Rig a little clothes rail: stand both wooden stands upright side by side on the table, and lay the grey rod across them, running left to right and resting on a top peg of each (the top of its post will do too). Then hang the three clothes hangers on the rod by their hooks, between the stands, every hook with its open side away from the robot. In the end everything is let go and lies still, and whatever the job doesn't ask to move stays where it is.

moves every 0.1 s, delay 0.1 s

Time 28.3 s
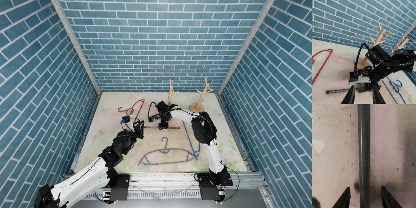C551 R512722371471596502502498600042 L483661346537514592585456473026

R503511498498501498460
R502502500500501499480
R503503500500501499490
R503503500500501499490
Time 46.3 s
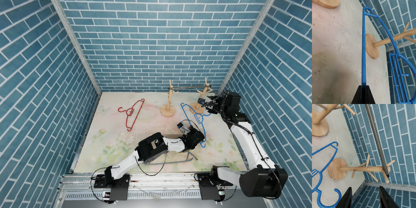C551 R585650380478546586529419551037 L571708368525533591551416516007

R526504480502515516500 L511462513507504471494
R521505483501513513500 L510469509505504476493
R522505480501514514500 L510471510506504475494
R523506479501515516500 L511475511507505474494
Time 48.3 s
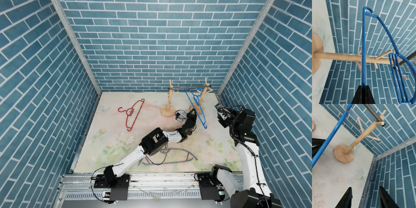C551 R604657364497542591570437532037 L576688392536487592478403495007

L507491499503506497494
L507491498503506497494
L507491498503506497494
L507491498503506498494
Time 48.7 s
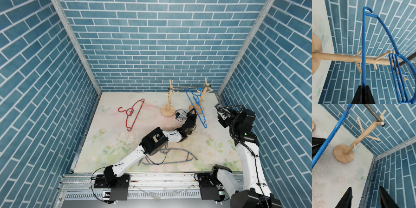C551 R604657364497542591570436532037 L576688392536487592477403495007

L506491498503506498494
L505491498502505498494
L503492498502504498494
L502493499502502498493
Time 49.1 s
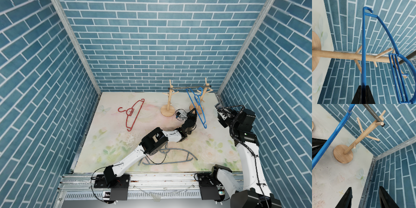C551 R604656364497542591570436532037 L578687392540486591477403495007

L501493499
L500495499
L499497500
hold
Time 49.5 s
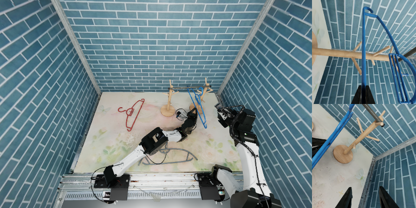C551 R604656364497542591570436532037 L578686392541484590475403494007

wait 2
L497497509
L494493518
L492491525
L492495529
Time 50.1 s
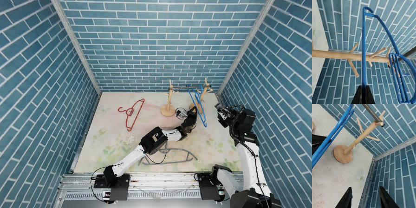C551 R604656364497542591570436532037 L577682394540482590473404493007

L495505525498500503493
L500512518497501503494
L504520512497502504493
L504522510497502504494
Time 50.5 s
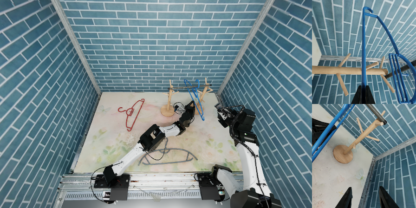C551 R604656364497542591570436532037 L574678403538480590472405491007

L503520510497502503494
L501517510497501503494
L501517509498501502494
L501519508498501503494
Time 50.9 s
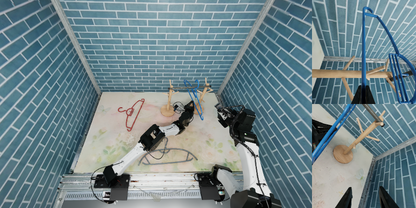C551 R604656364497542591570436532037 L574681405539481590473404491007

L501522508497501503494
L499524509497500503493
L498525509497500503494
L497526509497499503494
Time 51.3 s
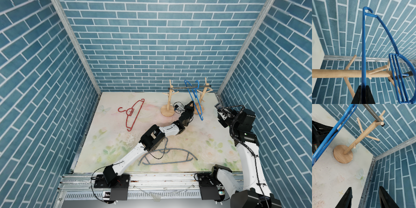C551 R604656364497542591570436532037 L575683406541480589473404491007

L498525506497499503493
L500520503497500502494
L501516500
L502515498
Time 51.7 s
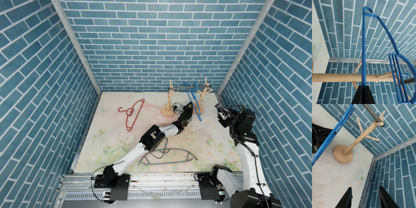C551 R604656364497542591570436532037 L574688408540482590474404492007

L502517496
L502520495
L502520495
L501520497
L501520498
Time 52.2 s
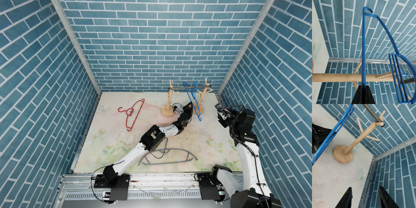C551 R604656364497542591570436532037 L574688408540481590474404492007

L501519498
L501518498
L500515498
L500513498
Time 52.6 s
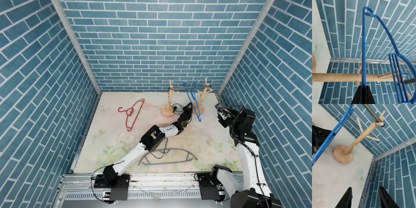C551 R604656364497542591570436532037 L574690408540482590474404492007

L500510498
L501506499
L501503499
hold
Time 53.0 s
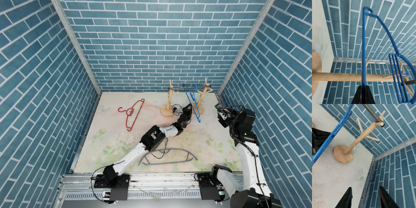C551 R604656364497542591570436532037 L573693408540484590475403494007

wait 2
L500500500500500500520
L499499500500500500520
L499499501500500500515
hold
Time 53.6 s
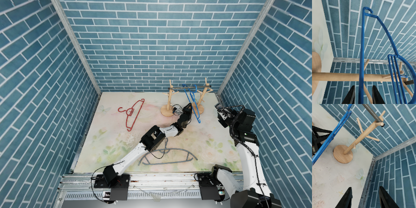C551 R604656364497542591570436532037 L573693408540483590475403494025

L496501498
L493502496
L490502494
L490491493
